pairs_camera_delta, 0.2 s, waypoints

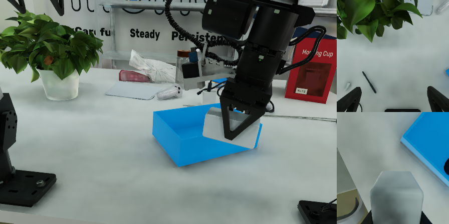R 111 27 400, -23 88 42, 39 -32 87, 40. L -307 -249 555, 1 67 74, 99 8 -8, 94. Camera 281, 4 -94 -35

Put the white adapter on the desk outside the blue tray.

R: position x=+13 y=+50 z=-7 rotation rx=-0.5 ry=-5.5 rz=-2.9 grip=-22
